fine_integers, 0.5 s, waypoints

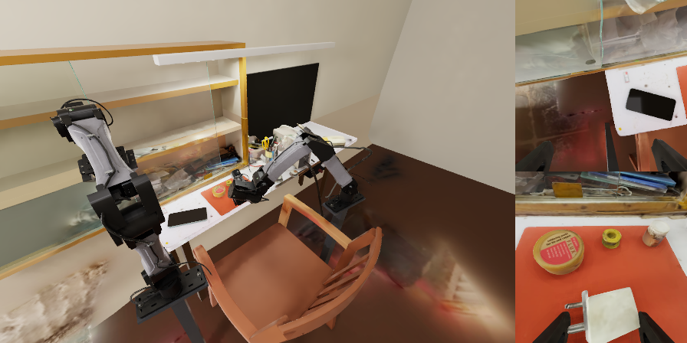R 269 32 46, 84 1 -54, 7 -99 8, 63. L 273 444 307, 48 0 -88, 0 -100 0, 90. Camera -402 326 689, 70 -42 -58, -51 -86 0
26881,3222,4606,27131,1525,14902,6265,27335,44384,30663,-30430,-16,-7713,8964

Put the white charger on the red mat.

26774,3378,3005,26928,1695,14802,3672,27363,44370,30653,-30447,-10,-7702,9038
